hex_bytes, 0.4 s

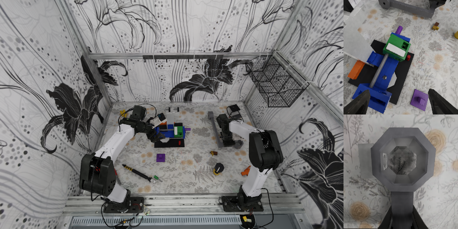R 362 852 462, 31 95 4, 5 3 -100, 24. L -70 706 466, 65 71 27, 39 0 -92, 82. Camera 895, 0 77 64, 100 1 0

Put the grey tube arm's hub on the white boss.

7F780081880E80480AFFF8008008008008008001F3
